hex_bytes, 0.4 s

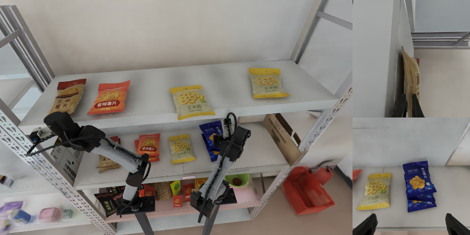R 227 745 631, -7 53 85, 100 -1 9, 93. L -499 502 554, -61 10 79, -6 -100 7, 10. Camera 1068, -2 69 73, 100 3 0

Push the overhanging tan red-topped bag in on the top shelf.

8008008008008008000007ED7FB8027FA7F17F6E54
